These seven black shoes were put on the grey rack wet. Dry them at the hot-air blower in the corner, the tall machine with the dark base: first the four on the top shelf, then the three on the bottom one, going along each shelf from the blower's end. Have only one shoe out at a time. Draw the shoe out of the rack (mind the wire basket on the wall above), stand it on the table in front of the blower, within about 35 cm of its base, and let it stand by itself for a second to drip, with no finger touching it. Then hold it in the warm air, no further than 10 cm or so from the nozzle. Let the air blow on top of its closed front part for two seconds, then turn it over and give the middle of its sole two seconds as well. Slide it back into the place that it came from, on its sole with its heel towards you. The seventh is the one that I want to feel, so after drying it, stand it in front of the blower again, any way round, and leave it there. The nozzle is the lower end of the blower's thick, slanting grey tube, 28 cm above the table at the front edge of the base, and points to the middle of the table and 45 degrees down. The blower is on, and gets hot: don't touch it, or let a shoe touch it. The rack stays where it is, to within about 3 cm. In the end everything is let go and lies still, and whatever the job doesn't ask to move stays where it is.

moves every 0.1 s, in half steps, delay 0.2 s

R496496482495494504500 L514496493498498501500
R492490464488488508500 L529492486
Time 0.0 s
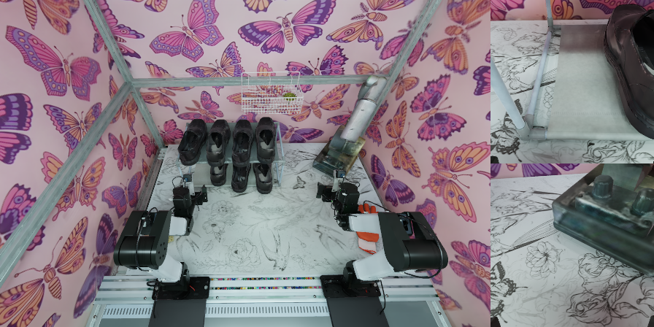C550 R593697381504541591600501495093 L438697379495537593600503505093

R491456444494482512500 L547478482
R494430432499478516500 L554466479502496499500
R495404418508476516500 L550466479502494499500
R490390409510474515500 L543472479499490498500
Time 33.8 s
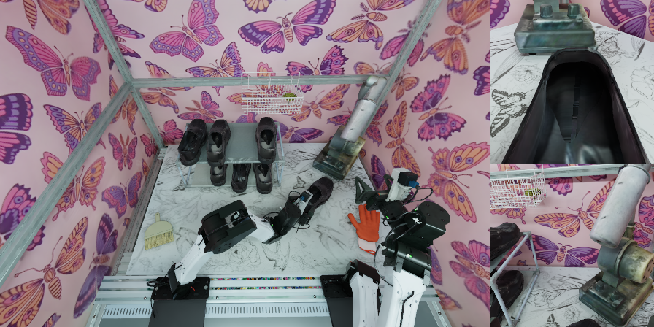C550 R596631344488504599599503512092 L564698358567525570572499431069

L490562483487502515490
L488558484487500515490
L489554485487500515490
L489550485488500512525
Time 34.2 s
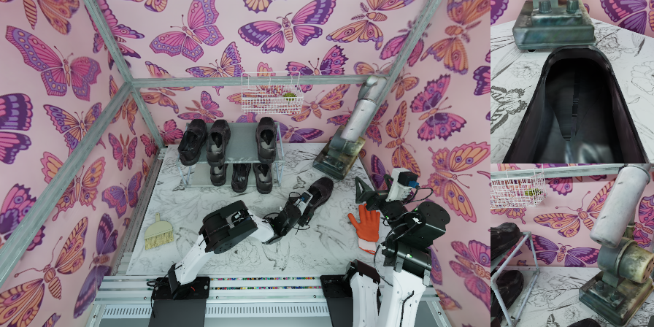C550 R596631344488504599599503512092 L564699358567526569572500430069

L489550485488500512525
L490544487490500511522
L491524491494500507500
L496502495
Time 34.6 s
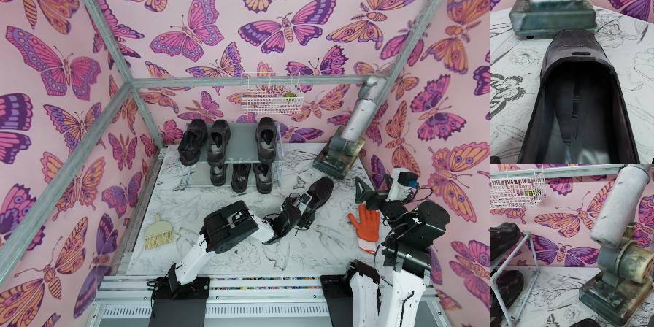C550 R596631344488504599599503512092 L563704357566532568572500431092

L500490500
L503486501
L503486501
L503486501
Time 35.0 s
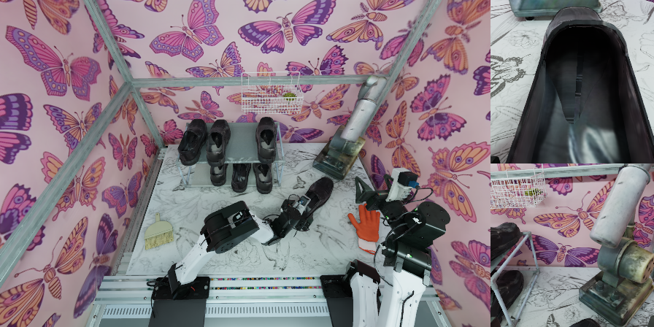C550 R596631344488504599599503512092 L562708357564536567572501431092

L503486501
L503486501
L503486501
L503488501
L503490501
L503492501
L500492500
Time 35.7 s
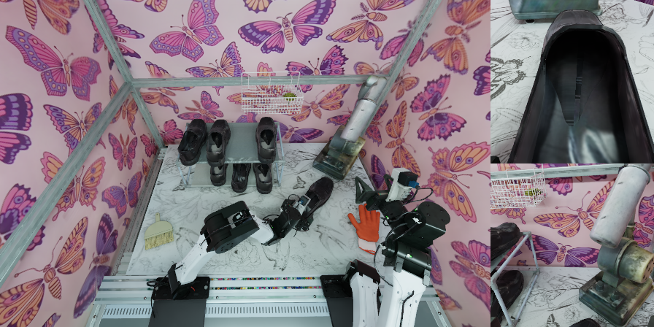C550 R596631344488504599599503512092 L562707357565535568572500431092

L500494500
L500494500
L500494500
L500494500
L500494500
L500494500
L500496500
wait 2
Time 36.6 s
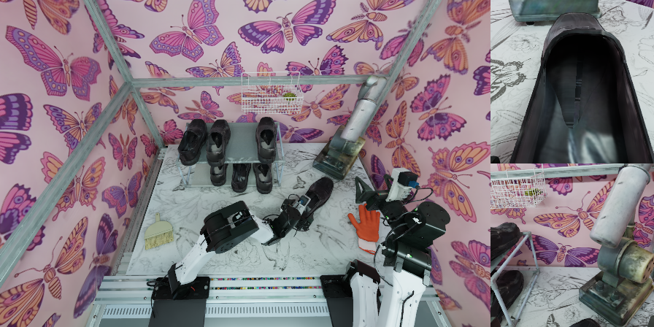C550 R596631344488504599599503512092 L562706357565534568572500431092

hold
L504502500500500500460
L507502501500500500460
L507502501500500500460
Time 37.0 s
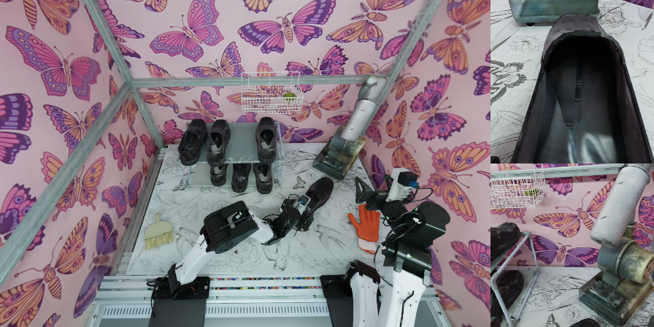C550 R596631344488504599599503512092 L562706357565534568572500431083

L505502502500500500460
L512442507506498488460
L519382513510496480460
L512356512507494488490
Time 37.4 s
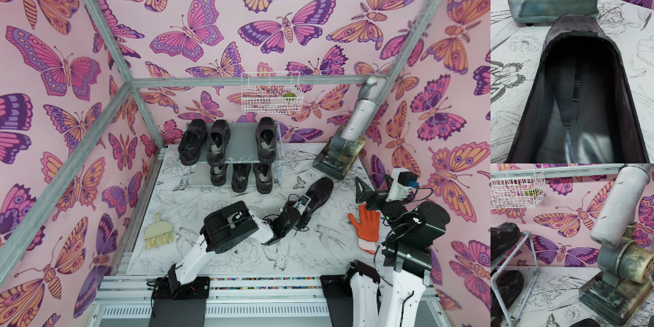C550 R596631344488504599599503512092 L562706357565534568572500431069

L510336511505494496490
L516314519502492499490
L522306527501492502490
L525324535500490504490
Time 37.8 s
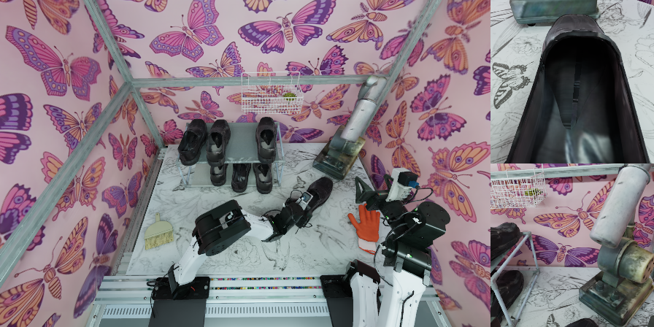C550 R596631344488504599599503512092 L562698356563541566572503430069

L521350534497490508490
L510394535494490516490
L502424532492490521490
L516420539497492508490
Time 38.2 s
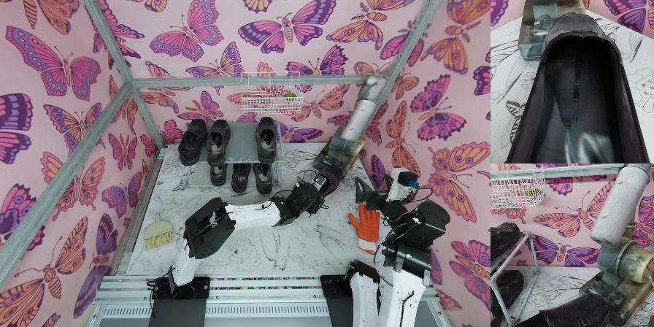C550 R596631344488504599599503512092 L567676359560546565572505430069

L529414548503490496490
L523438544506490493490
L513454536505492491490
L504468527506492490490
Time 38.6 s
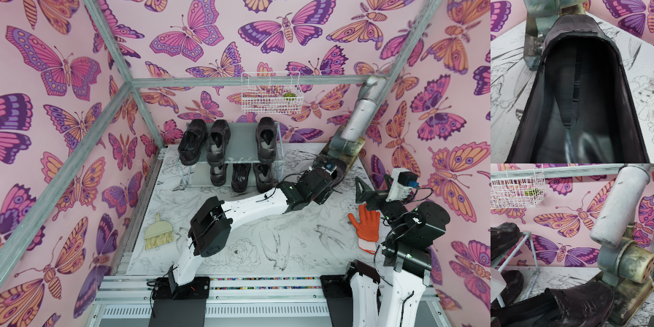C550 R596631344488504599599503512092 L571664362557552564572507431069

L506470526506492490490
L510462526509492487490
L513458527510492484490
L510458526510494484490
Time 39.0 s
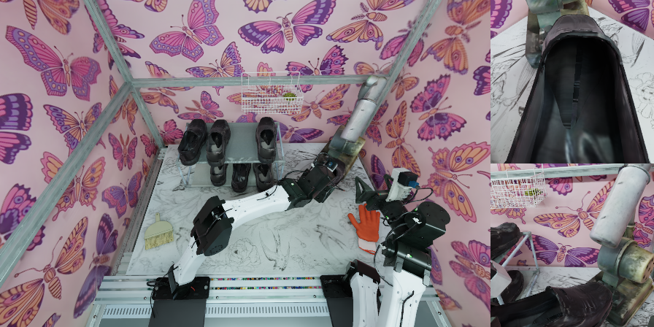C550 R596631344488504599599503512092 L570665362554555563572509431069

L508460523510494484490
L508466516507494488490
L507476510506496490490
L505486502502498495490
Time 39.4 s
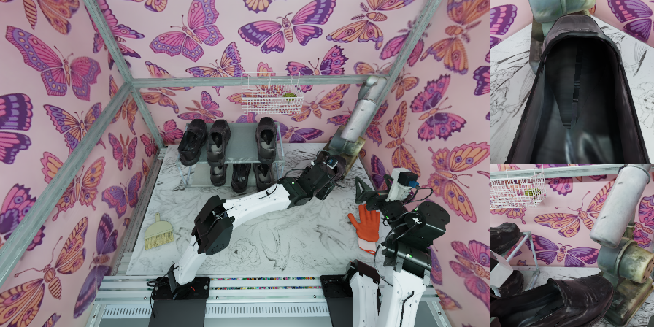C550 R596631344488504599599503512092 L571662365555552565573508432069

L504500498
L502506495
L502508495
L502506495
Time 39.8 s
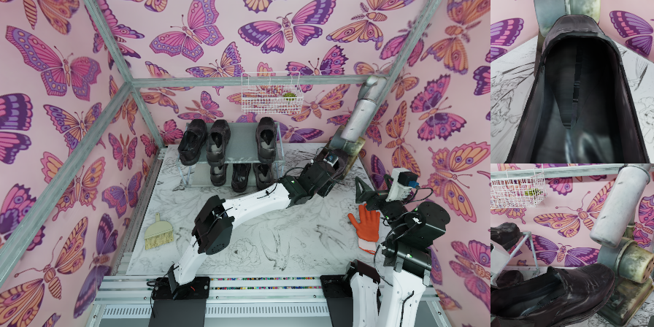C550 R596631344488504599599503512092 L572659366556548568575506434069

L500506496
L499504498
L498504496
L498504496
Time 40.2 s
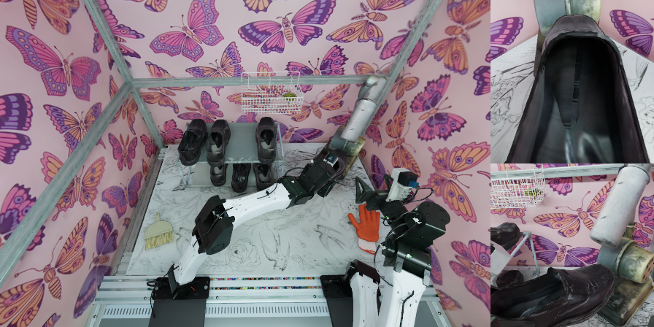C550 R596631344488504599599503512092 L572659366556548568575506434069

L499504498
hold
hold
hold
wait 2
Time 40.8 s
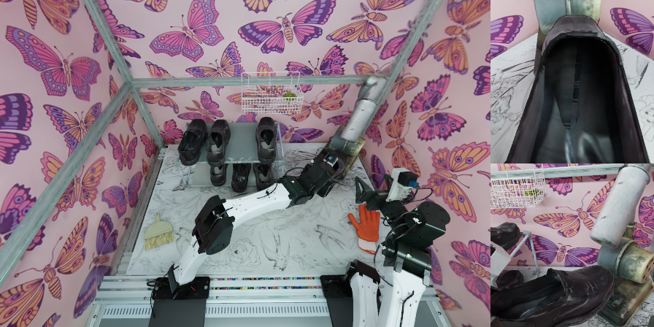C550 R596631344488504599599503512092 L572660366555549567575507434069

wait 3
L510488506496484469490
L518476514492468437490
L518490516484452410490
L512508512477444396490
L512524507471444383490
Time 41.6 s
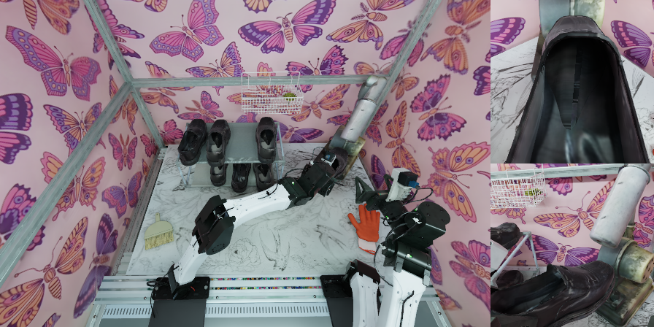C550 R596631344488504599599503512092 L573659367556543570580494440069

L512530507469444373490
L514528511470448368490
L510526511471450365490
L509514509473456364490
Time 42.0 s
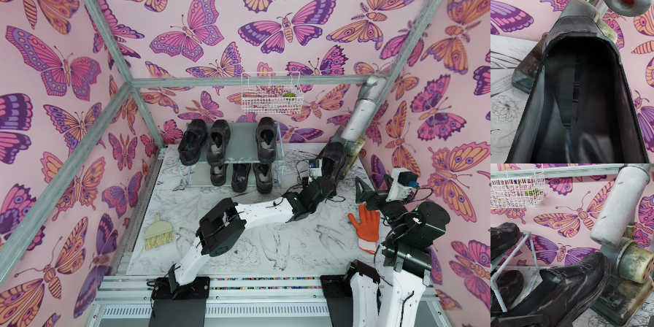C550 R596631344488504599599503512092 L576666367554526580577446466069

L508508507473460364490
L510498506476466365490
L514488507478472364490
L515472504480478361490
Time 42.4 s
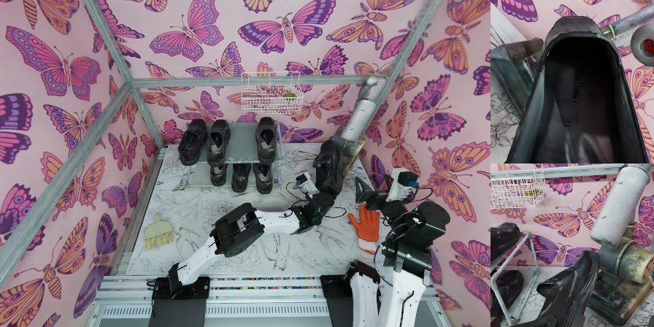C550 R596631344488504599599503512092 L580673369545509589537408490069

L513468500483482362490
L514468496484488368490
L514476493486496378490
L514490493491500407490
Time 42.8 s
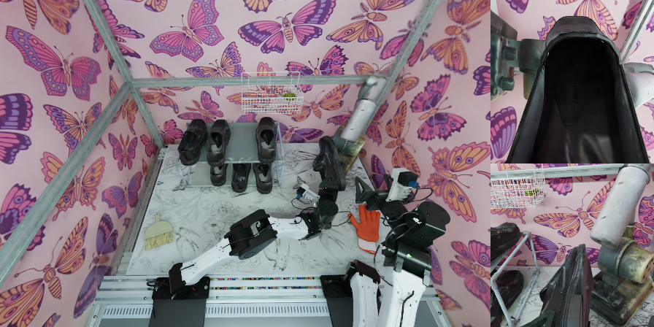C550 R596631344488504599599503512092 L584672370532491594474404500069

L516500492495504434490
L512508492497506466490
L512512492498508486490
L512510492499508498490
